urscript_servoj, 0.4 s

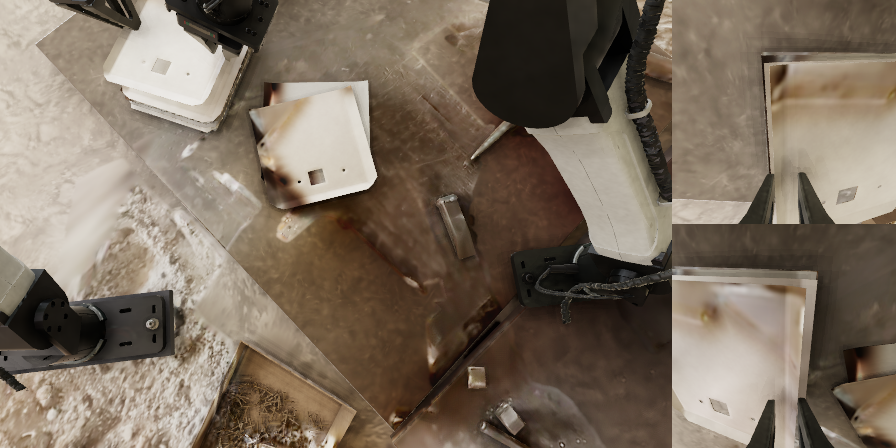R joints 51 139 128 -62 -6 77, 328 111 79, 10 29 -95, -41 -86 -31, 16. L joints -6 122 100 -72 15 19, 389 235 75, -9 -26 -96, -41 -87 27, 17. Camera -10 2 516, 21 -1 -98, -12 -99 -1
servoj([0.8903, 2.4323, 2.2354, -1.0831, -0.1038, 1.3436]) # right
rq_move(211) # right
servoj([-0.1042, 2.1325, 1.7455, -1.2493, 0.2678, 0.3390]) # left
rq_move(209) # left

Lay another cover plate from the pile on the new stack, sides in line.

servoj([0.9067, 2.4342, 2.2365, -0.9611, -0.0862, 1.3545]) # right
rq_move(213) # right
servoj([-0.1343, 2.1551, 1.7389, -1.3055, 0.3558, 0.3419]) # left
rq_move(212) # left
